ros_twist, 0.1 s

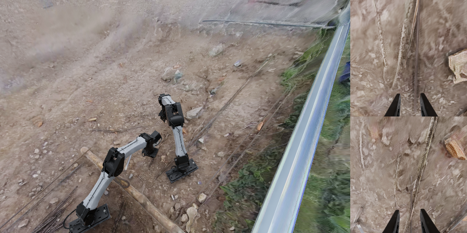R 396 -390 118, -1 0 -100, -76 -65 1, 30. L 212 -169 45, 6 -5 -100, -76 -65 -2, 28. Camera -418 -11 1188, 58 -32 -75, -49 -87 0

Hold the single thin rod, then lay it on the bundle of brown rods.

right_twist: {linear: {x: 0.000, y: 0.000, z: 0.000}, angular: {x: 0.00, y: 0.00, z: 0.00}}
right_gripper: {position: 0.030}
left_twist: {linear: {x: 0.000, y: -0.004, z: -0.066}, angular: {x: -0.01, y: -0.02, z: -0.01}}
left_gripper: {position: 0.028}
